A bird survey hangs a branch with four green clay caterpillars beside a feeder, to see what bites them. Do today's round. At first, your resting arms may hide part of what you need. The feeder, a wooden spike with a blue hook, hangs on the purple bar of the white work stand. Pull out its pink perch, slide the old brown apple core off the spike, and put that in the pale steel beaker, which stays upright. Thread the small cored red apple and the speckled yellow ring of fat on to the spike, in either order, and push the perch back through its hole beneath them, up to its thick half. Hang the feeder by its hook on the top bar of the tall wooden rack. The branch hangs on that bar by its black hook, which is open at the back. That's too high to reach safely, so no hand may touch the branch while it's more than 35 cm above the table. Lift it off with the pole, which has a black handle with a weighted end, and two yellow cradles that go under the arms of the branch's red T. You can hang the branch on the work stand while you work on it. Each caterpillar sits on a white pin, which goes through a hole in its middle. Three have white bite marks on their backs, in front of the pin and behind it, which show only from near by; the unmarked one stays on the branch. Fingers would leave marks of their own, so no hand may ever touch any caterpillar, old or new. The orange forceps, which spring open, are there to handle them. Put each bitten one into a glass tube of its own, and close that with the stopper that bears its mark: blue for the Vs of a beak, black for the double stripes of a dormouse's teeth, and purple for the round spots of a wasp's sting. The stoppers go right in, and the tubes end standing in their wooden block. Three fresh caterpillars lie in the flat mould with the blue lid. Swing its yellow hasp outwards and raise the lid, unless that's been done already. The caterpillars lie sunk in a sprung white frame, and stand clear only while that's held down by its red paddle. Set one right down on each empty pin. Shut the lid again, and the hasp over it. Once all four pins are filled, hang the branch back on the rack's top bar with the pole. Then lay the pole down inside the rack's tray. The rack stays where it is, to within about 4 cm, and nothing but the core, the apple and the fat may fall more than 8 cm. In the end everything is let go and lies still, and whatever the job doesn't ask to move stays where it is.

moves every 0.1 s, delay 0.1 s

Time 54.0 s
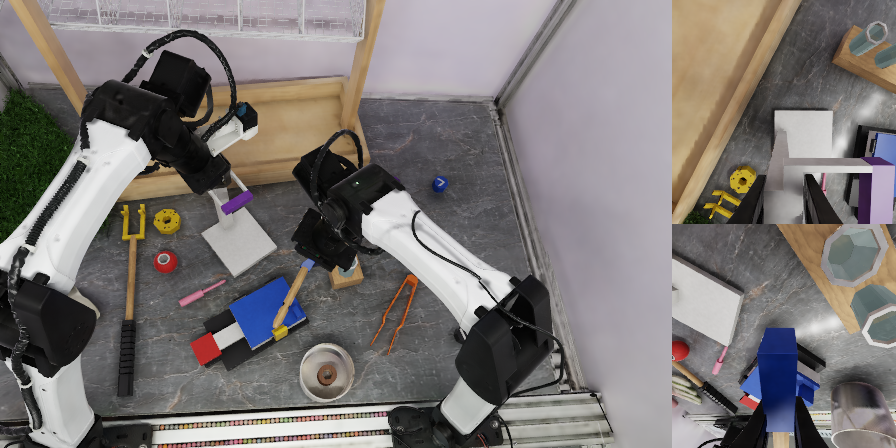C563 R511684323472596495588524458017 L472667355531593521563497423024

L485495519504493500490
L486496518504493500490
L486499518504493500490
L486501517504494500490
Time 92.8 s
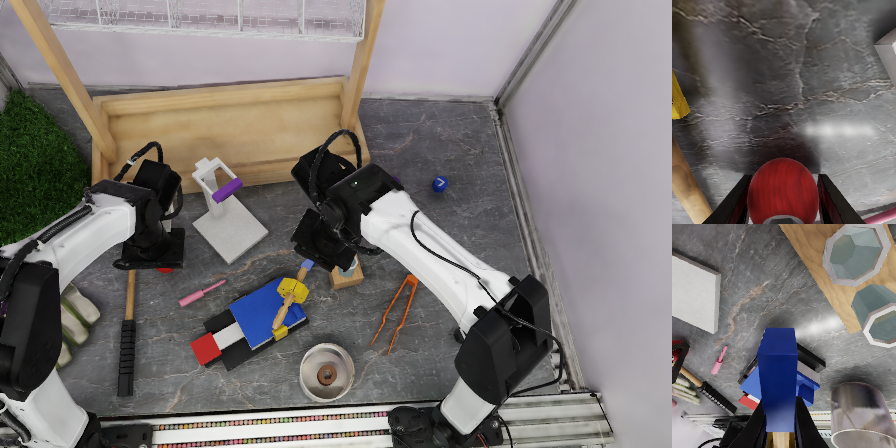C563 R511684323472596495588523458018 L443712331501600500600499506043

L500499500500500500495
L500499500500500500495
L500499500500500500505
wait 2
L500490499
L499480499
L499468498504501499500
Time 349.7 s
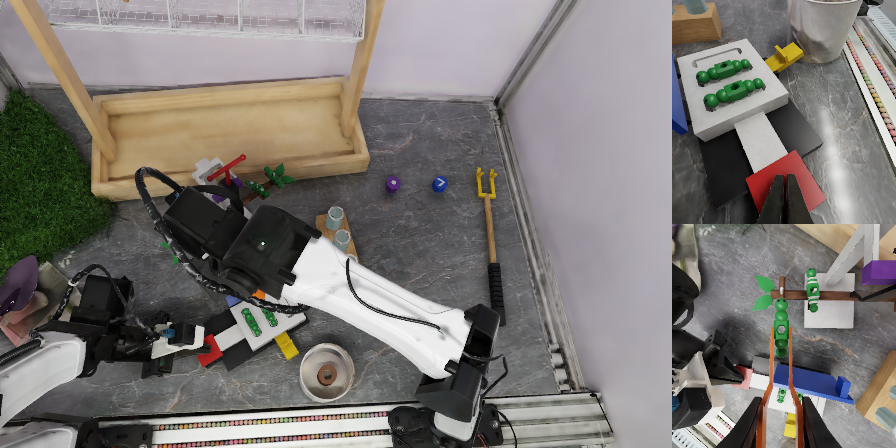C563 R476663313470591527571502570029 L469707290585552502503500400000

R500513501496498497500 L498504500
R501512500496498497500 L498504500
R501512501496499497500 L498504500
R501512501496499497500 L498504500
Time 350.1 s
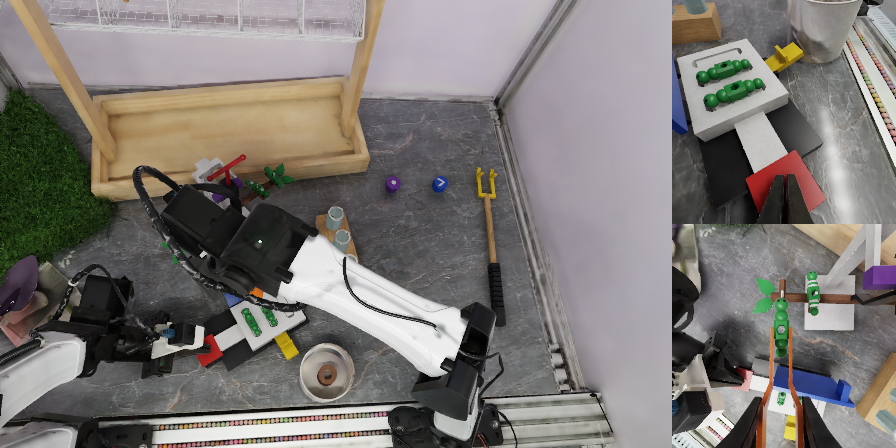C563 R476664314470592527571502571029 L469707290585552502503500400000

R501511500496499497500 L497504500
R501508499497499498500 L498504500
R501503499 L498504500
L498504500
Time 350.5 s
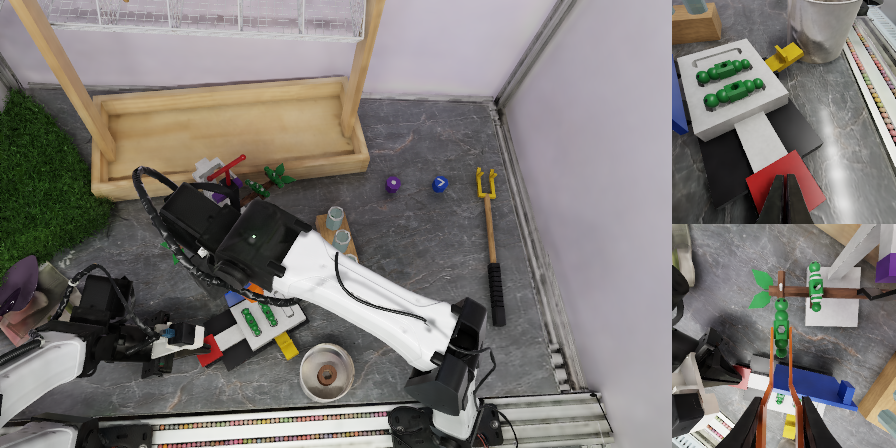C563 R476667314472593523570503571029 L469707290585552502503500400000

L497504501
L497504500
L498504500
L498504500
R498499504500500499500 L498504500
R495499507 L498504500
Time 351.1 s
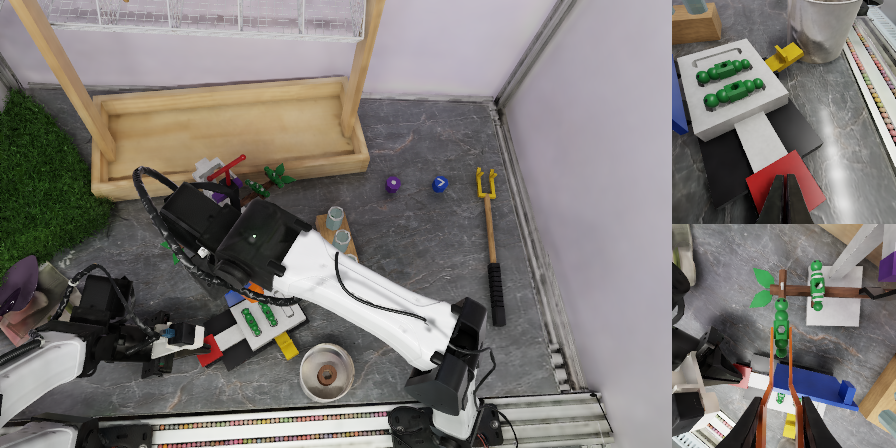C563 R476667314472593523570503571029 L469707290585552502503500400000

R492499511499500498500 L498504500
R491503512498500497500 L498504500
R491504512498500497500 L497504500
R492504510499500498500 L498504500
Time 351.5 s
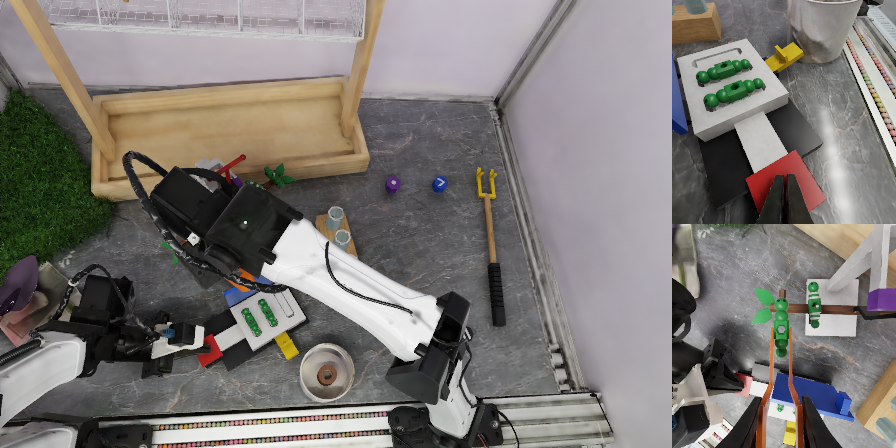C563 R471665319472593524570503571029 L469707290585552502503500400000

R493503507 L498504500
R494502505 L498504500
R496503503 L497504500
R498507503 L497504500
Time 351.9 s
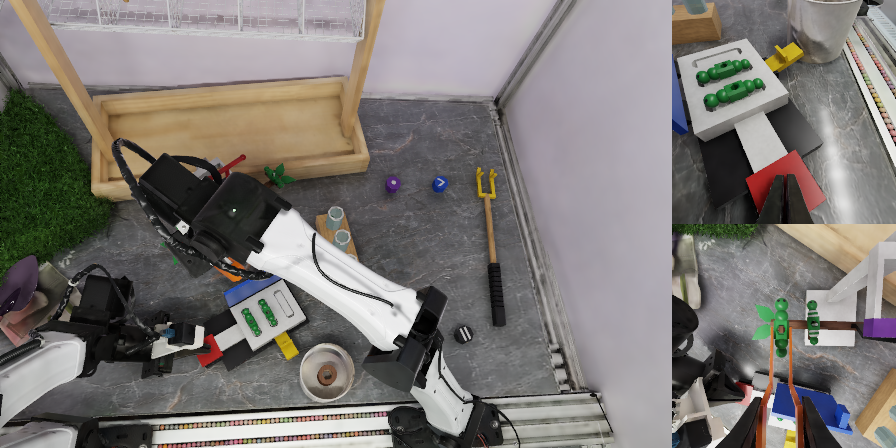C563 R469664321471593524570503571029 L469707290585552502503500400000

R498510503 L498504500
R498509503 L498504500
R498511502 L498504500
R499512501 L498504500
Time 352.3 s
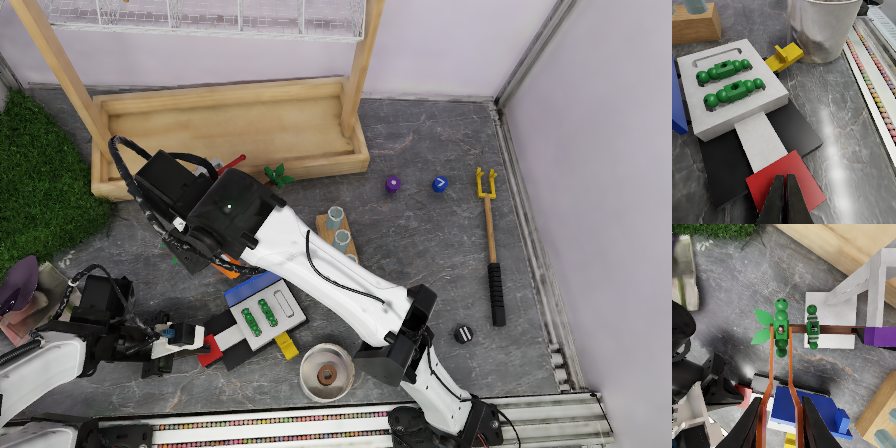C563 R468665322472593524570503571029 L469707290585552502503500400000

R499510500 L498504500
R499509501 L498504500
R498503501 L497504501
R497501502 L497504500
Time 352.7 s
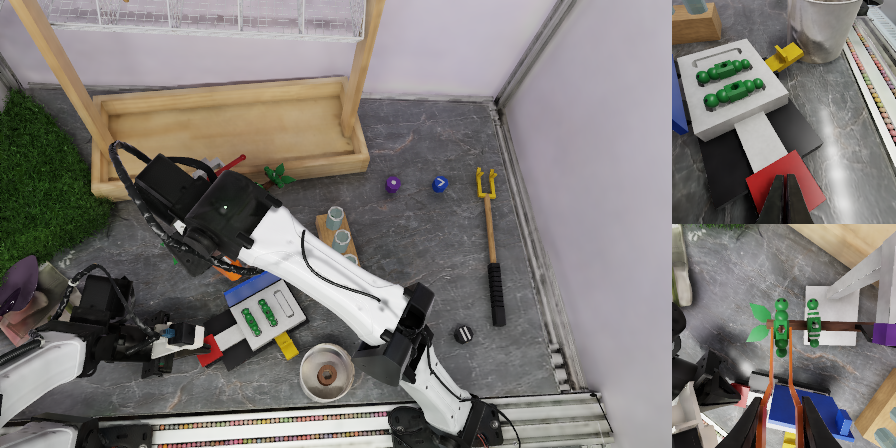C563 R469667322474594523570502571028 L469707290585552502503500400000

R497501501 L498504500
R498501501 L498504500
L498504500
R499498501 L498504500
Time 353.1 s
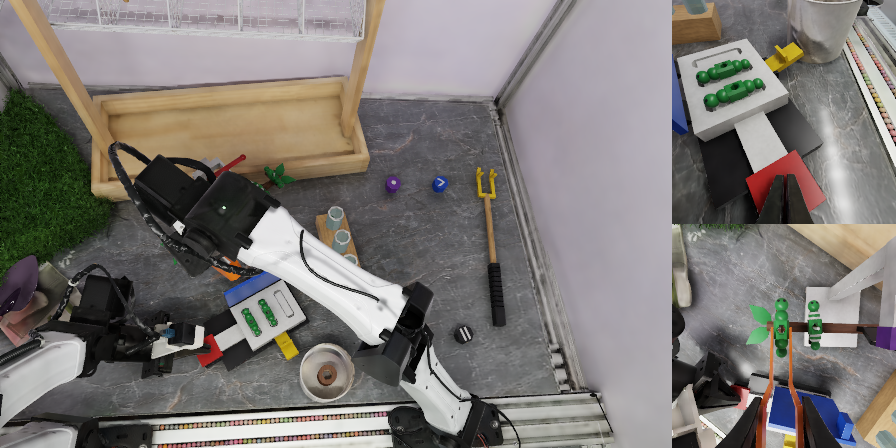C563 R468669322474594523570502571028 L469707290585552502503500400000

R499496500 L498504500
R500495500 L498504500
R500496500 L498504500
R501496499 L498504500
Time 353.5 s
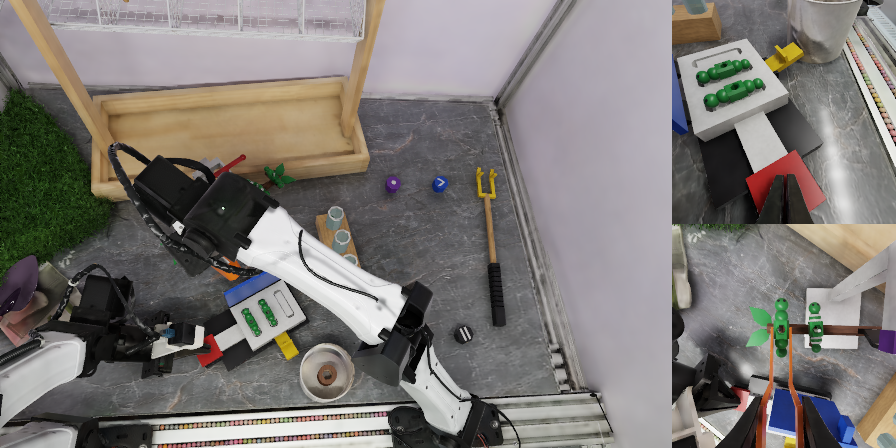C563 R468669322474594523570502571028 L469707290585552502503500400000

R501496499 L497504501
R500497498 L497504500
R499497496 L498504500
R499497496 L498504500
R499497496 L498504500
R499498497 L498504500
R499498497 L498504500
R499499497 L498504500
R498500498501500501500 L497504501
R498502499 L497504500
R498502499 L498504500
R497503499 L498504500
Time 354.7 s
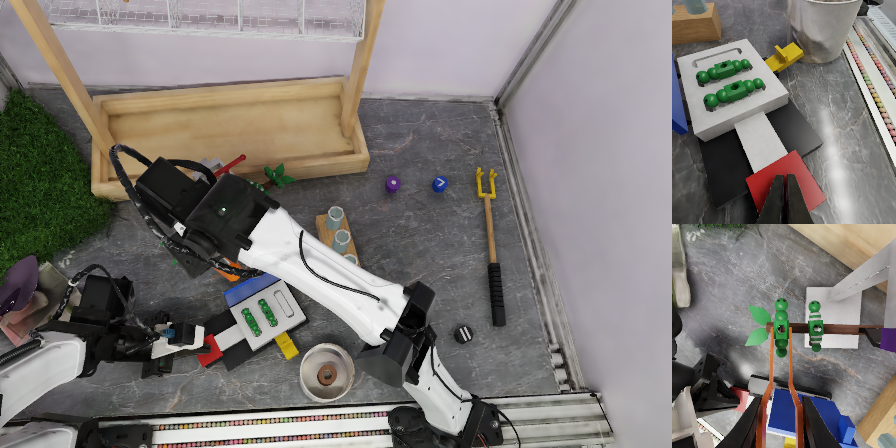C563 R468670322474594523570502571028 L469707290585552502503500400000

R496503500 L498504500
R496504500 L498504500
R496505499 L498504500
R497505499 L498504500
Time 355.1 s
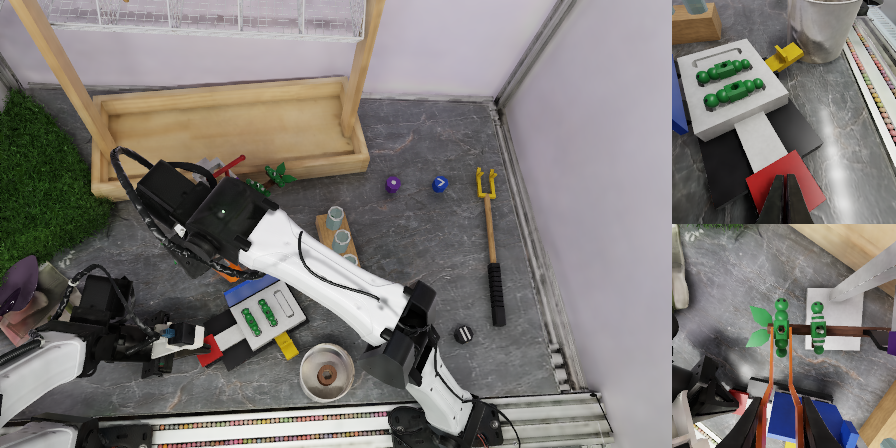C563 R468672323474594523570502571028 L469707290585552502503500400000

R498504498 L497504500
R498503497 L498504500
R499503497 L498504500
R498500498 L498504500
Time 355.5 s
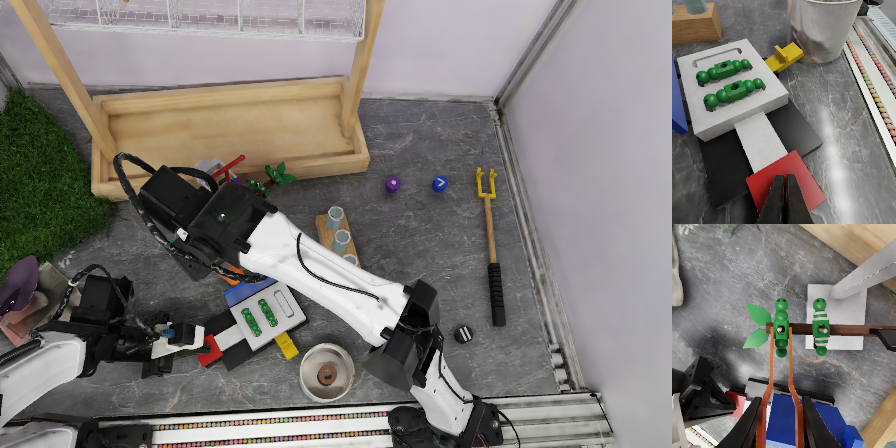C563 R468674322474594523570502571028 L469707290585552502503500400000

R497498498 L497504500
R497498498 L497504500
R498498498 L498504500
R498499497 L498504500
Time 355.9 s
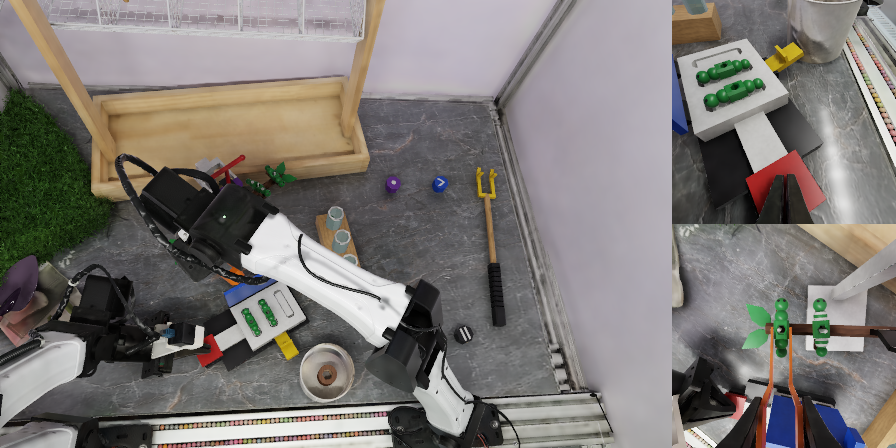C563 R468674322473593523570502571028 L469707290585552502503500400000

R498499497 L498504500
R499499498 L498504500
R499500498 L498504500
L498504500
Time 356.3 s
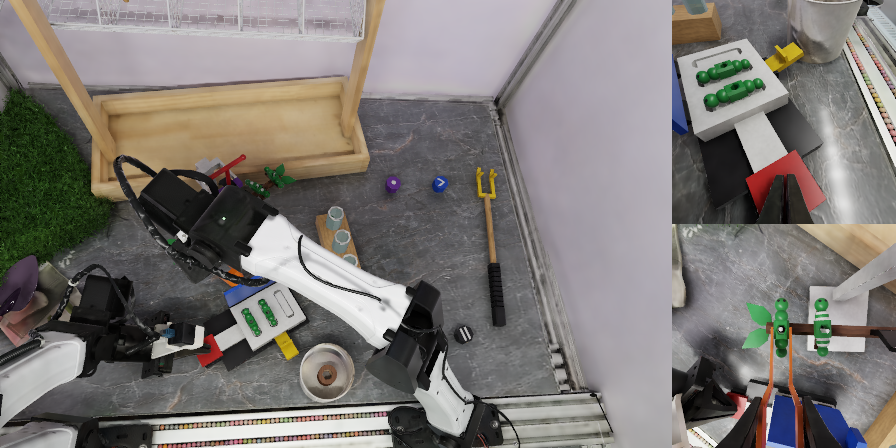C563 R467674322473593524570502571028 L469707290585552502503500400000

L497504500
L497504501
L498504500
L498504500
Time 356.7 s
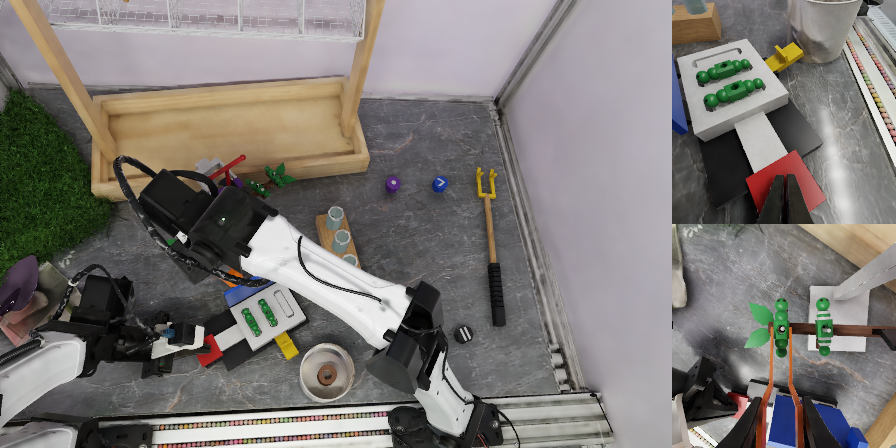C563 R467674322473593524570502571028 L469707290585552502503500400000

L498504500
L498504500
L498504500
L498504500
L497504500
L497504501
L498504500
L498504500
L498504500
L498504500
L498504500
L498504500
L497504500
R500499500500500500506 L498504501
R500500500500500500506 L498504500
L498504500
L497504500
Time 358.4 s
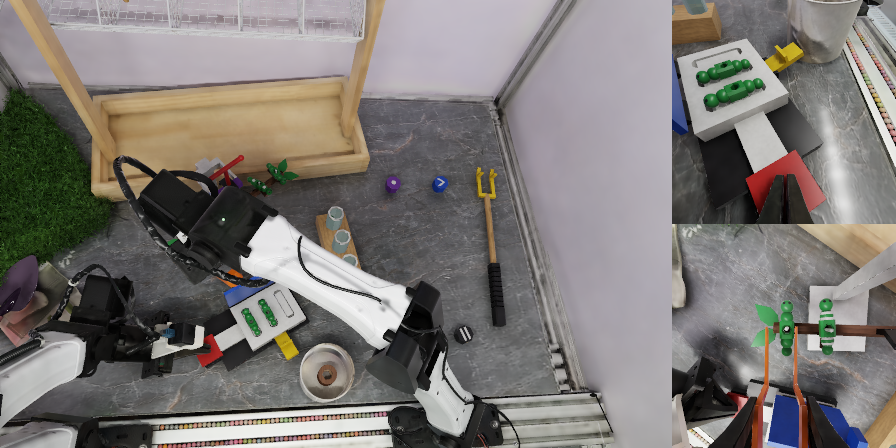C563 R467674322473593524570502571035 L469707290585552502503500400000

L497504500
L498504500
R501495500499500499500 L498504500
R502491499 L498504500
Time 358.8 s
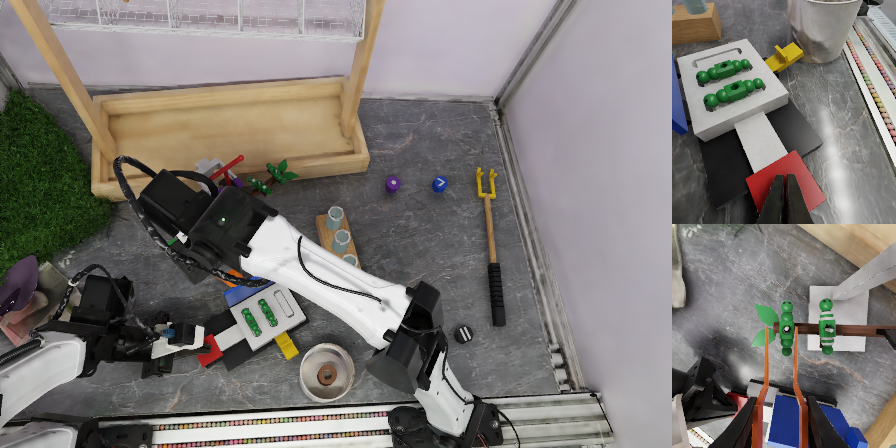C563 R467674322473593524570502571035 L469707290585552502503500400000

R504486496 L498504500
R506490494 L498504500
R515494485498500497500 L498504500
R522492478 L497504501
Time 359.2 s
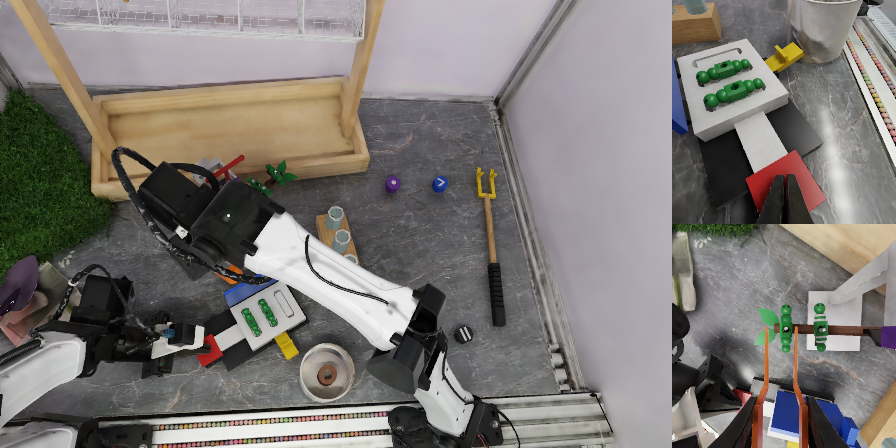C563 R468668321471593525570503571035 L469707290585552502503500400000

R524489486503504502500 L497504500
R517481502509507509500 L498504500
R507490517513509513500 L498504500
R500502526514509515500 L498504500
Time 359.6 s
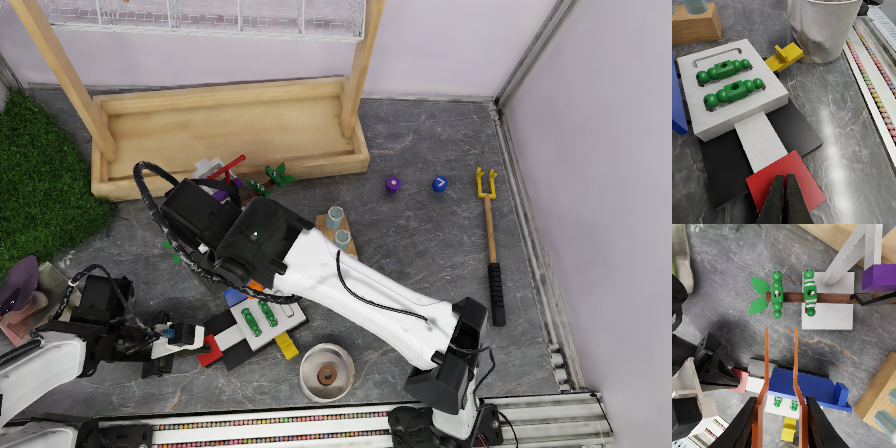C563 R476665316471592527572502570035 L469707290585552502503500400000

R492512529514508515500 L498504500
R487512530513507515500 L498504500
R485505529512506514500 L498504500
R488499524509505512500 L497504500
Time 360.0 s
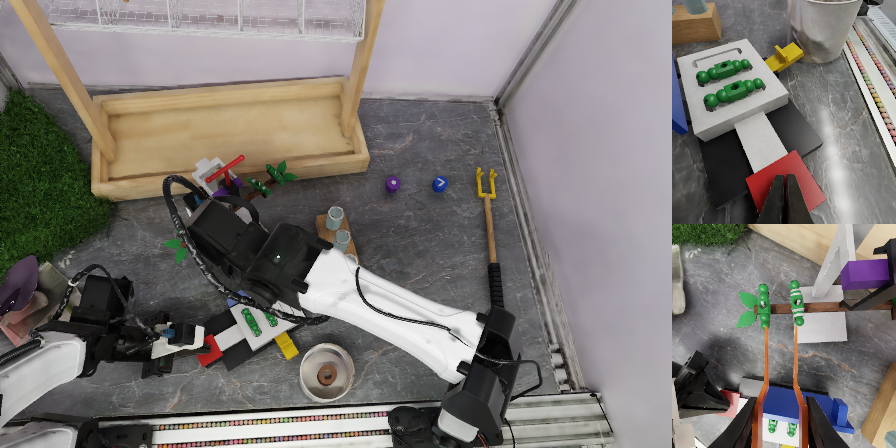C563 R476672320463584539575503566035 L469707290585552502503500400000

R493497519507504509500 L497504501
R497499514505504506500 L498504500
R501502512504503504500 L498504500
R502505511503503503500 L498504500
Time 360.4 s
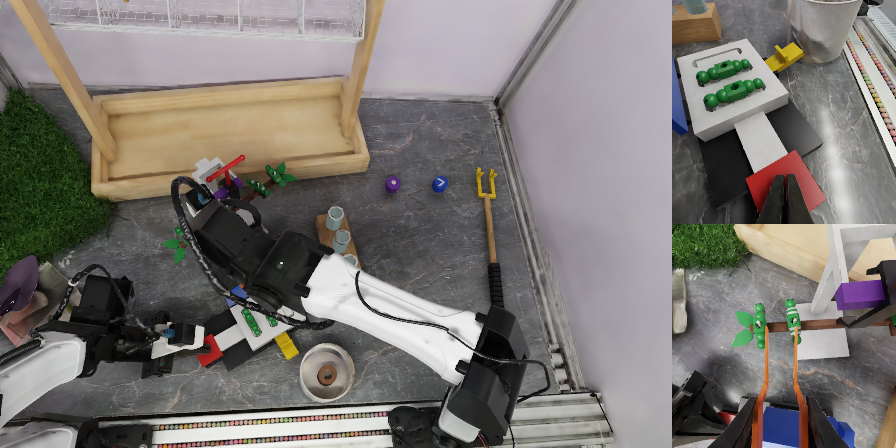C563 R475672322459580544577505564035 L469707290585552502503500400000

R503507510502503502500 L498504500
R502504510502503502500 L498504500
R501501510502503502500 L498504500
R501499509501502502500 L497504500
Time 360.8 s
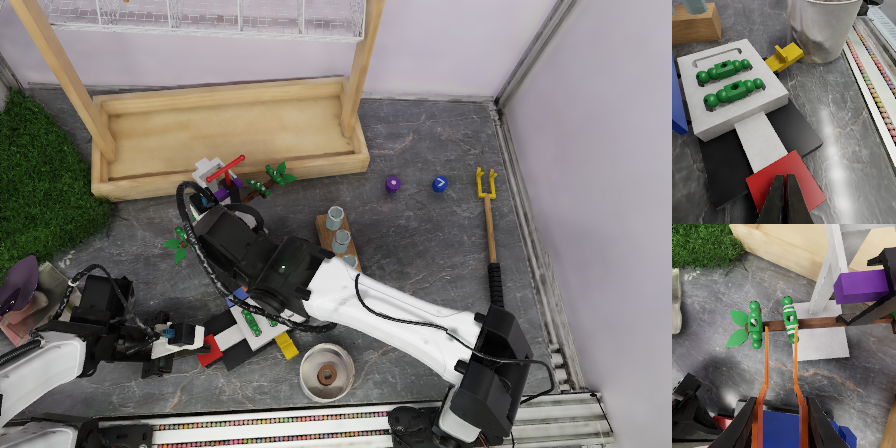C563 R475674323459579545577504564035 L469707290585552502503500400000

R501499509 L498504500
R502499508 L498504500
R501499507 L498504500
R501500505 L497504500
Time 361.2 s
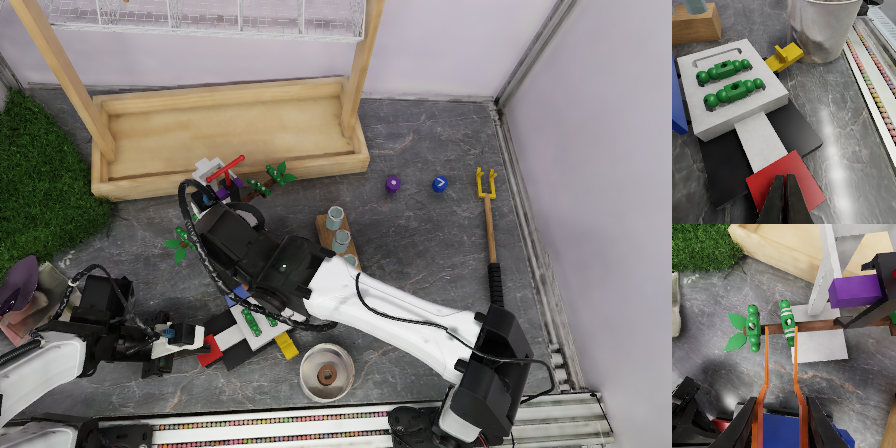C563 R476674324458579546578505563035 L469707290585552502503500400000

R500500503 L497504500
L498504500
L498504500
L498504500
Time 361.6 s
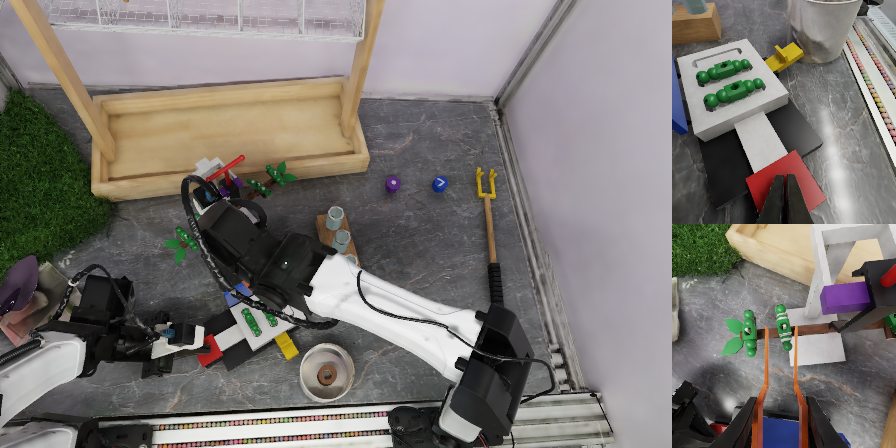C563 R476674325458578546578505562035 L469707290585552502503500400000

L498504500
L498504500
L498504500
L497504501
L497504500
L498504500
L498504500
R498503501 L498504500
R497505503 L498504500
R497508505 L498504500
R497510507 L498504500
R497511505 L497504500
R497512503 L498504500
R497513501 L498504500
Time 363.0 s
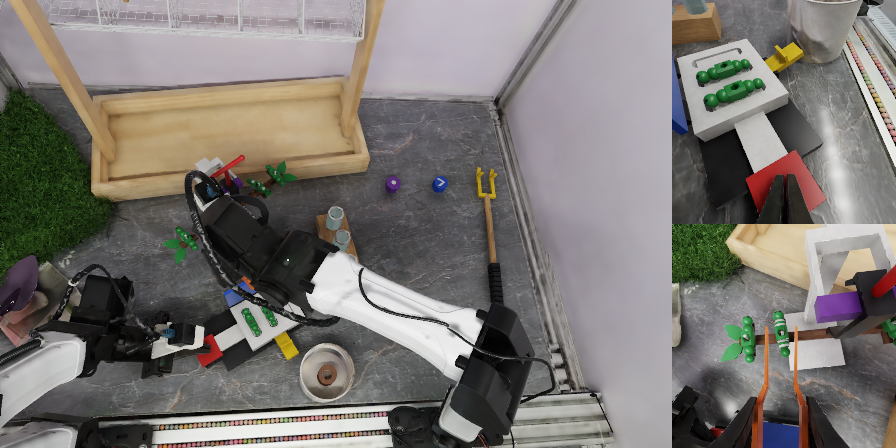C563 R475673327457577547578507562035 L469707290585552502503500400000

R498513501499498497500 L498504500
R497517501 L497504501
R497518501500499498500 L497504500
R498517501 L498504500
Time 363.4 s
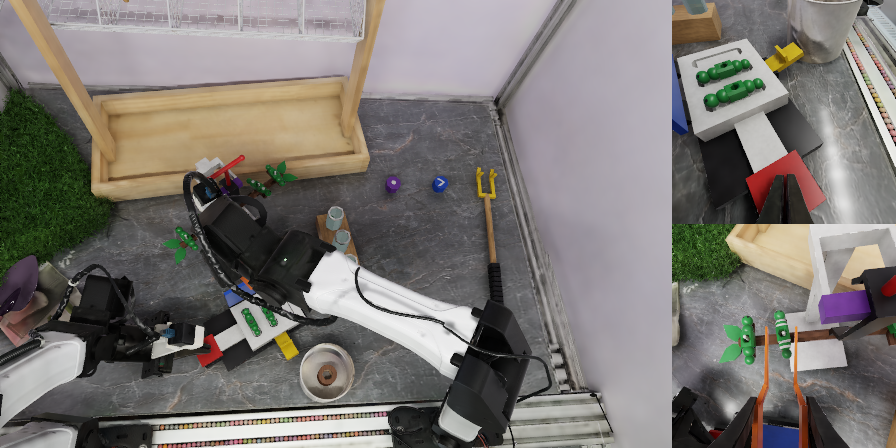C563 R475676327457578546578506562035 L469707290585552502503500400000

R498512501 L498504500
R497508502 L498504500
R498508501 L498504500
R499510501500499499500 L498504500
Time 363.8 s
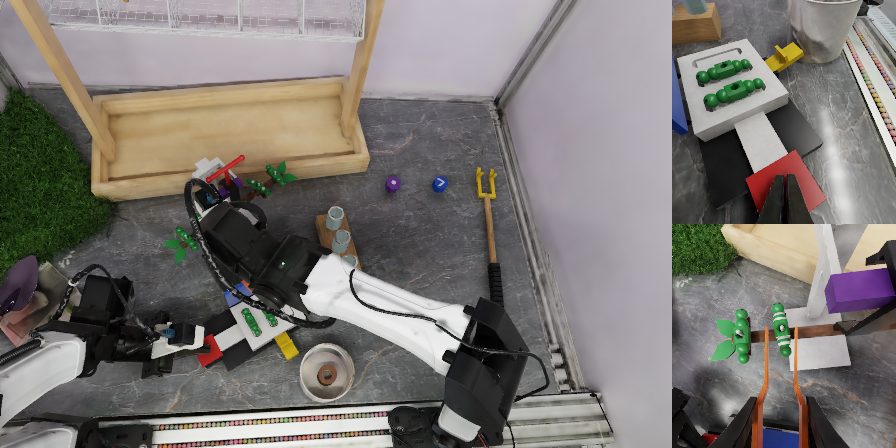C563 R475679327457578546578506562035 L469707290585552502503500400000

R500511500 L498504500
R499507500 L498504500
R500506501 L498504500
R499504501 L497504501
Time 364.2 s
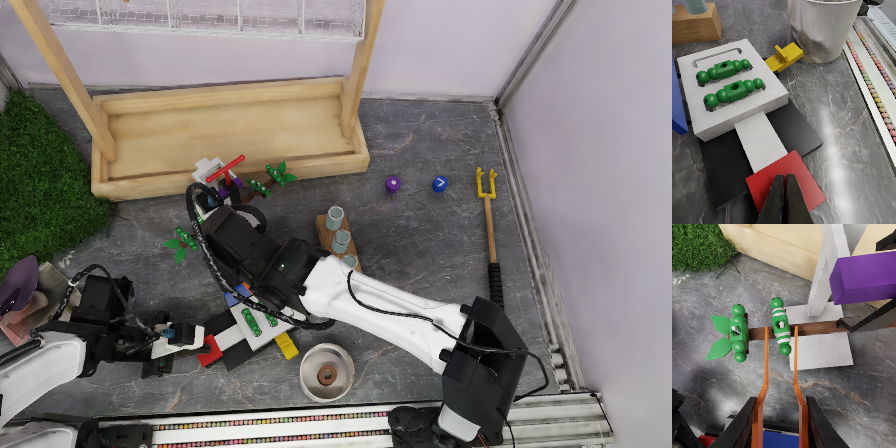C563 R475681327457578546578506562035 L469707290585552502503500400000

R499504501 L497504500
R500504500 L498504500
R500504500 L498504500
R500503500500500499491 L498504500
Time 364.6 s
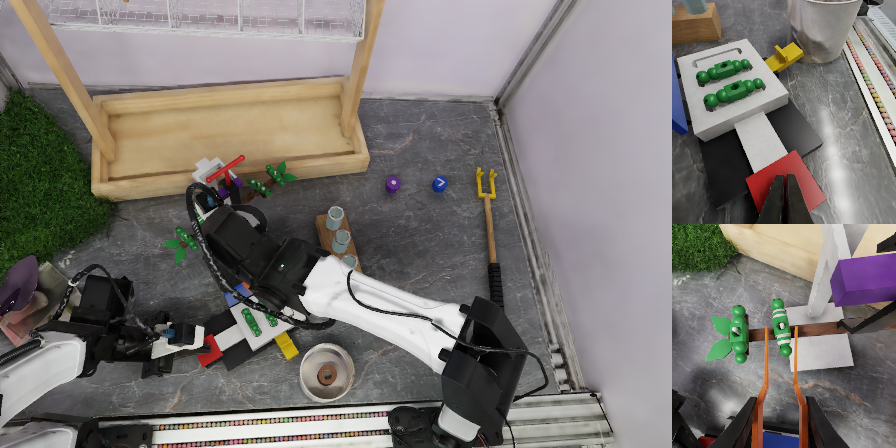C563 R475681327457578546578506563035 L469707290585552502503500400000

R500502500500500499491 L498504500
R500501500500500499494 L498504500
L498504500
L497504501
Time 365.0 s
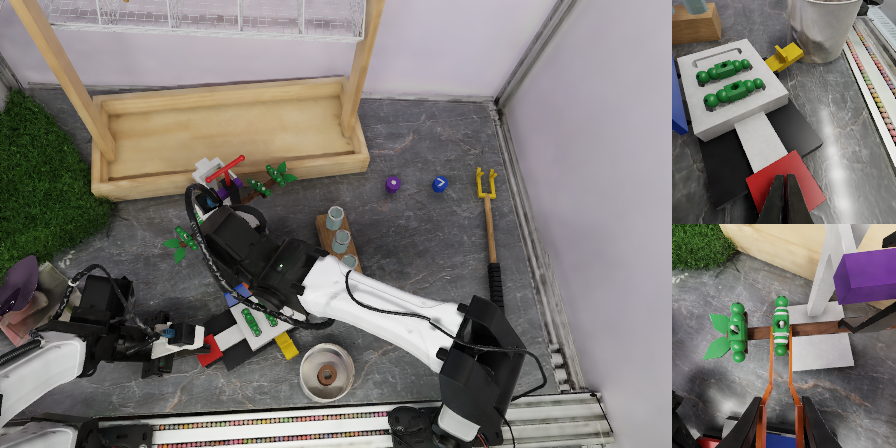C563 R475681327457578546578506563029 L469707290585552502503500400000

L497504501
L498504500
L498504500
L498504500
L498504500
L498504500
L498504500
L497504501
L497504500
L498504500
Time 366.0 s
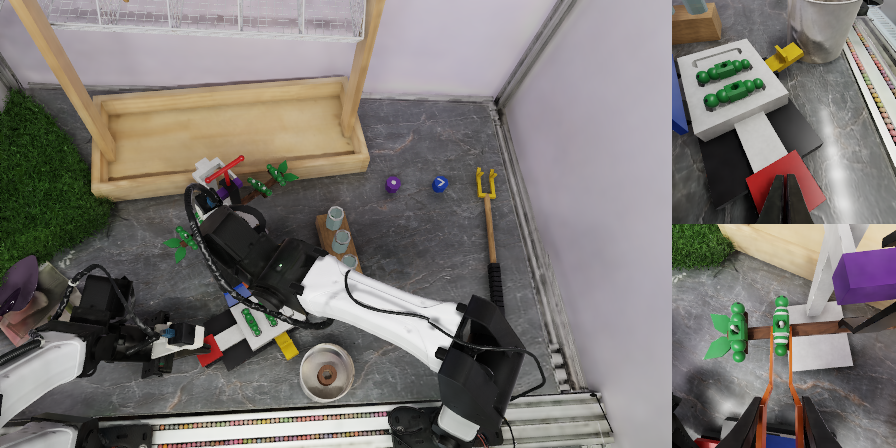C563 R475682327458578546578505563029 L469707290585552502503500400000

L498504500
L498504500
L498504500
L498504500
R501497500 L498504500
R501494499 L497504501
R501491499 L498504500
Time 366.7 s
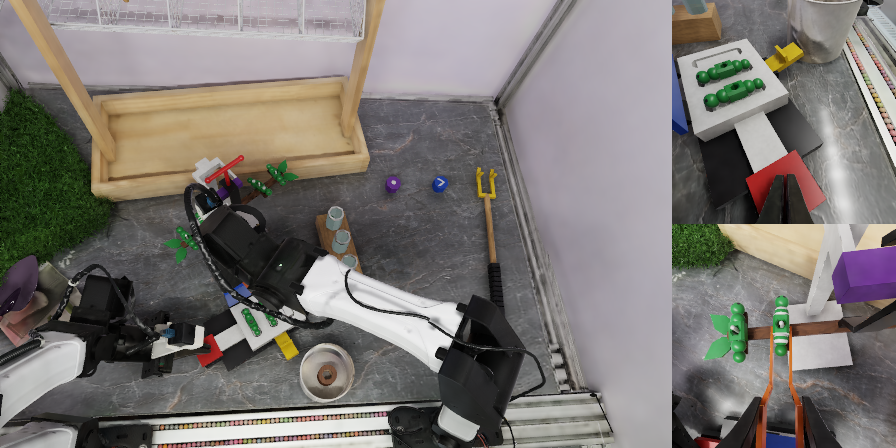C563 R475682327458579546578505563029 L469707290585552502503500400000

R501488499 L498504500
R501484499500500500500 L498504500
R502481499 L497504500
R500477500 L497504501
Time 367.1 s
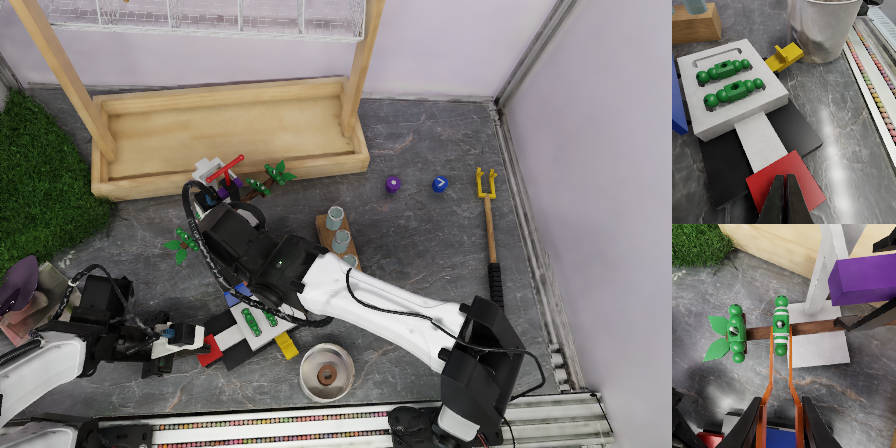C563 R475679327459579545578504563029 L469707290585552502503500400000

R499476501501500502500 L498504500
R499482501 L498504500
R500489500 L498504500
R501495499 L498504500
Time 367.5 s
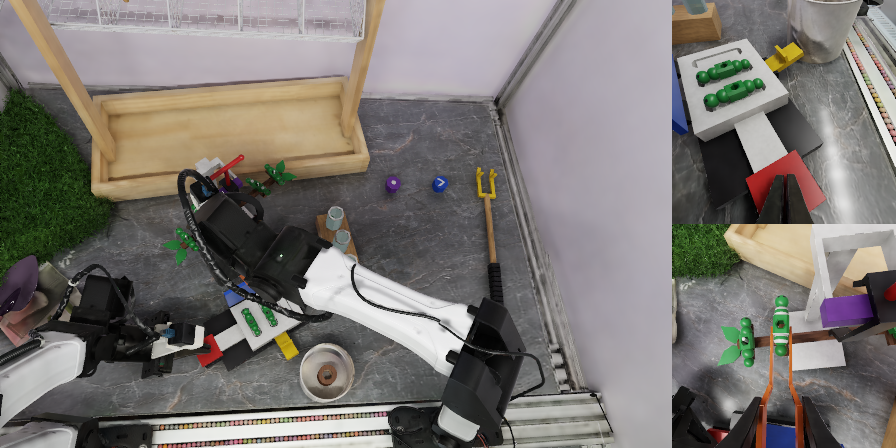C563 R475674327459579545578505563029 L469707290585552502503500400000

R500495499 L498504500
R500494500 L498504500
R499494500 L497504501
R499494500 L497504501
R499494500 L498504500
R500494500 L498504500
R500494501 L498504500
R500494500 L498504500
R499494500 L498504500
R499494500 L498504500
R500495501 L498504500
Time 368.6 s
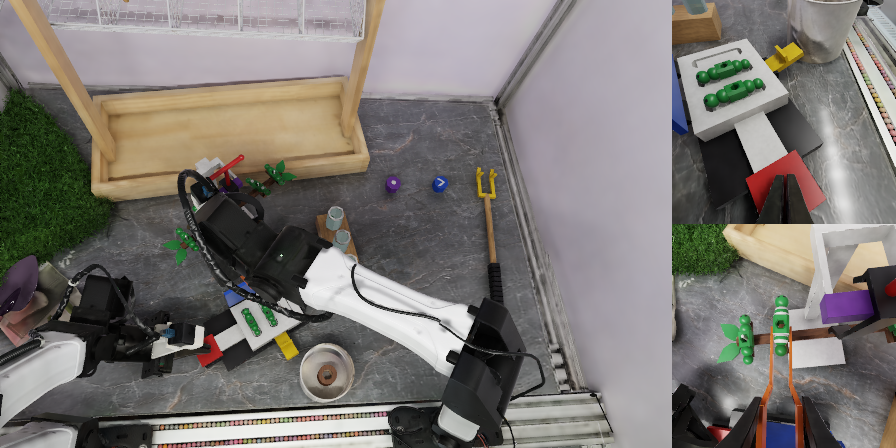C563 R475674327459579545578505563029 L469707290585552502503500400000

R500496501 L498504500
R499497501 L497504501
L497504500
L498504500
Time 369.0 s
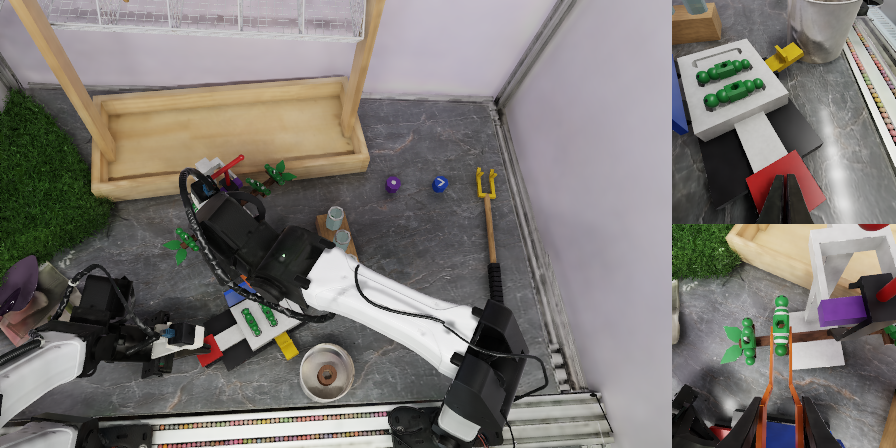C563 R475673327458578546578505563029 L469707290585552502503500400000

L498504500
R502498495502498497500 L498504500
R504495490503497494500 L498504500
R510490483506494489500 L498504500
R516486476508492484500 L498504500
R520483472509489480500 L497504500
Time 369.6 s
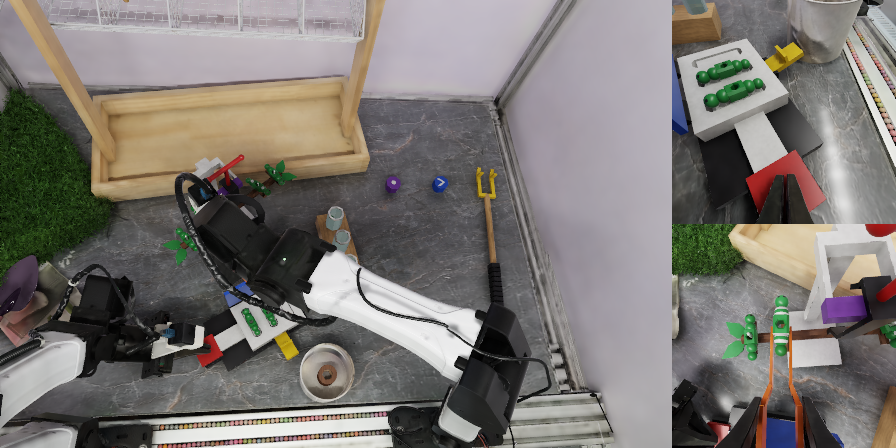C563 R476671325459578547575500566029 L469707290585552502503500400000

R524483474510489477500 L497504501
R528487478510489475500 L498504500
R531491481509489473500 L498504500
R532495484508489472500 L498504500
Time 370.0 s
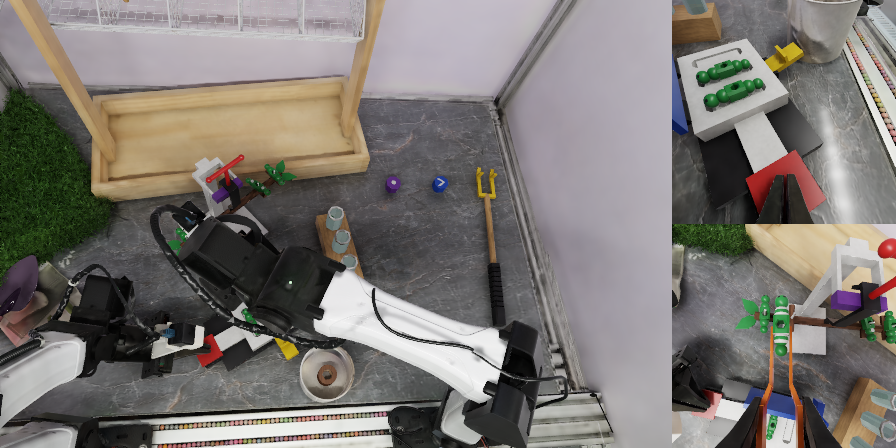C563 R479664317465579550565482574029 L469707290585552502503500400000

R532495487508488472500 L497504500
R532496489508488471500 L498504500
R532495489508487471500 L498504500
R532495491507487471500 L498504500
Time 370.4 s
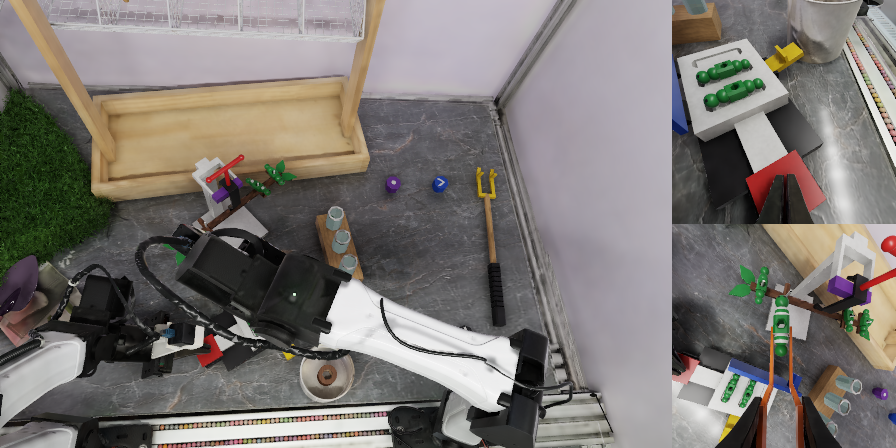C563 R487661313477581554547461579029 L469707290585552502503500400000

R532495492506487471500 L498504500
R533496495506487471500 L498504500
R532497495506486471500 L498504500
R533498498505486470500 L497504501
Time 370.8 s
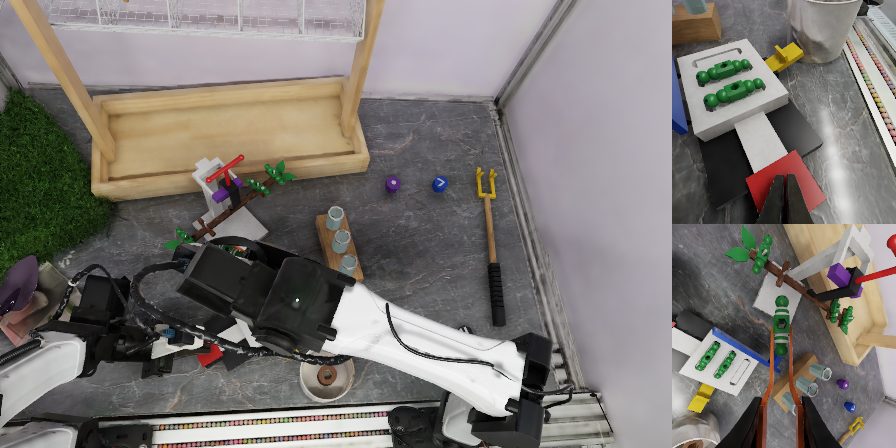C563 R492659312486582556529449581029 L469707290585552502503500400000

R533497500504486470500 L497504500
R533496502503486470500 L498504500
R533498503503487470500 L498504500
R533500504502486469500 L498504500
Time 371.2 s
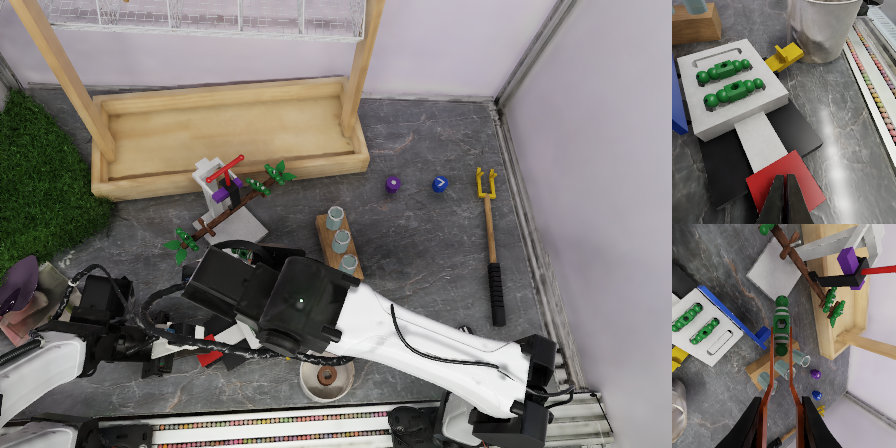C563 R499657312497581559502441581029 L469707290585552502503500400000

R533501505502486469500 L498504500
R533501508501486469500 L498504500
R533501510501487469500 L498504500
R533501512500487469500 L497504500
